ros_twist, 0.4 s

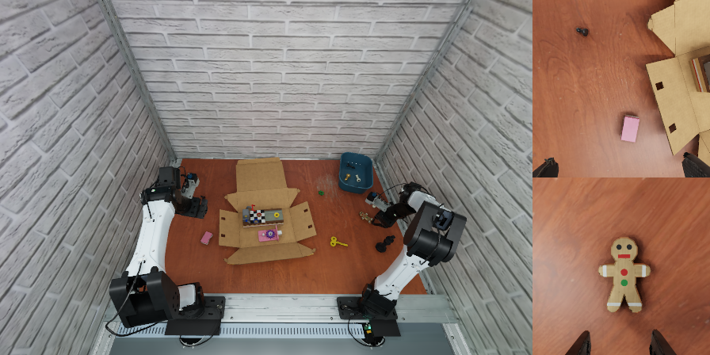R 336 -438 44, 20 22 -95, 66 -75 -3, 45. L 294 327 203, 41 -7 -91, -17 -99 0, 85. Camera -124 64 901, 63 -1 -78, 0 -100 1

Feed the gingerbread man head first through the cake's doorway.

right_twist: {linear: {x: 0.019, y: 0.013, z: -0.091}, angular: {x: -0.01, y: -0.02, z: 0.03}}
right_gripper: {position: 0.046}
left_twist: {linear: {x: 0.000, y: 0.000, z: 0.000}, angular: {x: 0.00, y: 0.00, z: 0.00}}
left_gripper: {position: 0.085}
